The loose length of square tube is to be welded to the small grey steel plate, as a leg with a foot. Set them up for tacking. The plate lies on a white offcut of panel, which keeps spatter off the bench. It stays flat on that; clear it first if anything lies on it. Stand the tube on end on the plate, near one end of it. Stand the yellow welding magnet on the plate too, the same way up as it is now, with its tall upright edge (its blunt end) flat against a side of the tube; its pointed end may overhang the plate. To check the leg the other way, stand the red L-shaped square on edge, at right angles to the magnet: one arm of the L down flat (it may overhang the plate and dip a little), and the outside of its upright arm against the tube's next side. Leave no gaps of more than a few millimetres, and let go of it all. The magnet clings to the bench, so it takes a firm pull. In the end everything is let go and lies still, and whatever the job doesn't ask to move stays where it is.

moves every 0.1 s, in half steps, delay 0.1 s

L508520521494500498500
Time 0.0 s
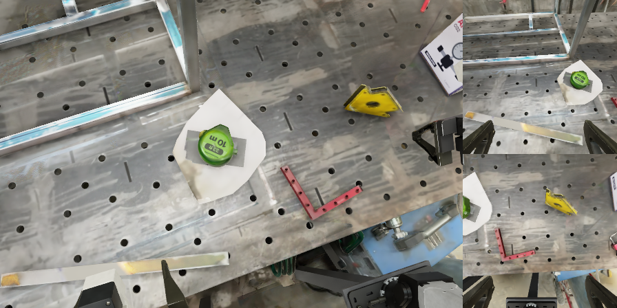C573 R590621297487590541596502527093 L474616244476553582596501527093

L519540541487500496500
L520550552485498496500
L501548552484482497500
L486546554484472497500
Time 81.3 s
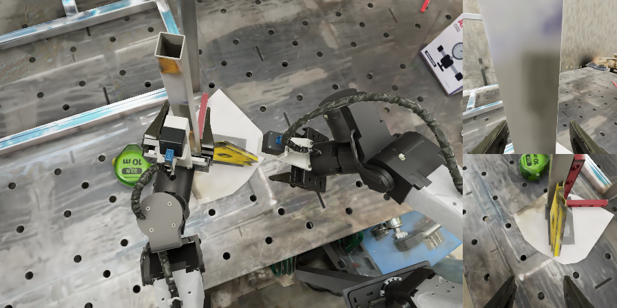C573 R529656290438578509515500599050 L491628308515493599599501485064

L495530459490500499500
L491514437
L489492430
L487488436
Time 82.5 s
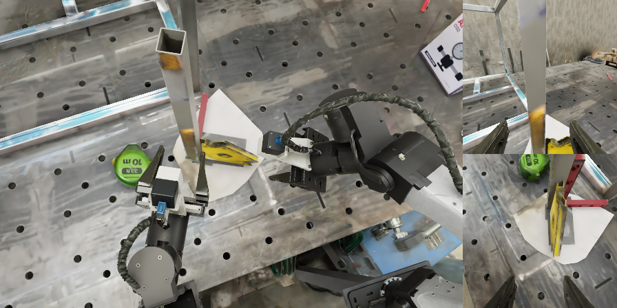C573 R529656290438578509515500599050 L489632290515497599599500485064

L496502478
L497502480
L497502489
L498504493
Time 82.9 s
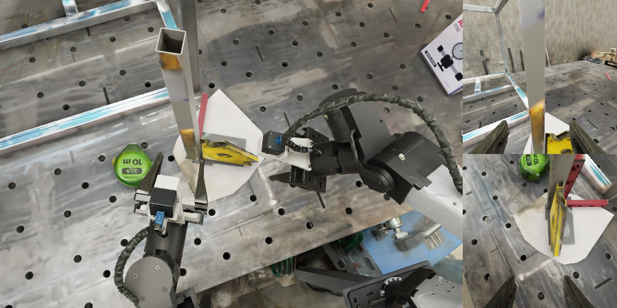C573 R529656290438578509515500599050 L489632287516497599599500484064

L497504497
L497502497
L497502497
L497502497
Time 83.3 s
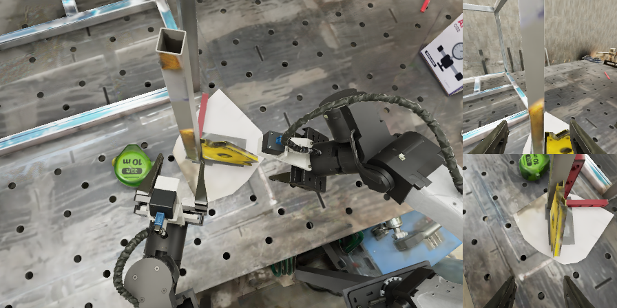C573 R529656290438578509515500599050 L489632287516498599599500484064

hold
hold
hold
hold
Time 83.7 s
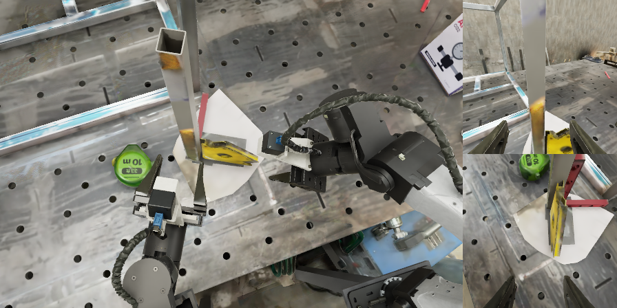C573 R529656290438578509515500599050 L489633287516498599599500484064

hold
hold
hold
hold
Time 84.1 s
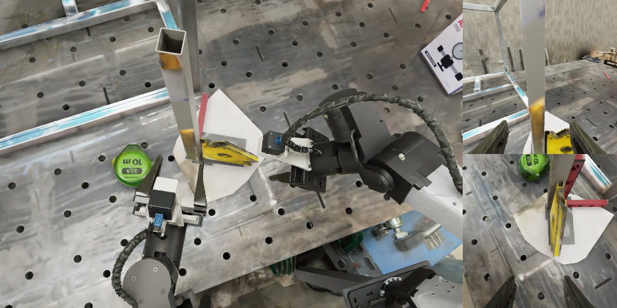C573 R529656290438578509515500599050 L489632287516498599599500484064

hold
hold
hold
hold
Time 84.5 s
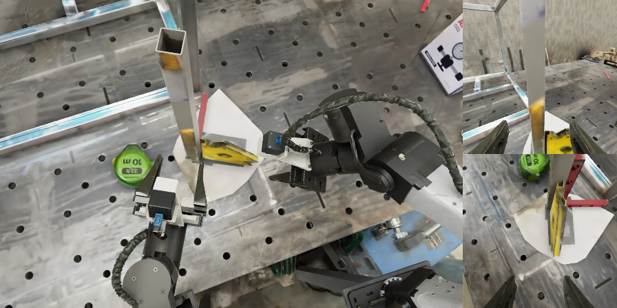C573 R529656290438578509515500599050 L489632287516498599599500484064

hold
hold
hold
hold
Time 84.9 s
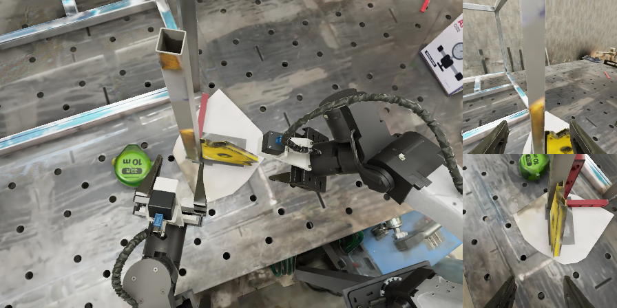C573 R529656290438578509515500599050 L489632287516498599599500484064

done
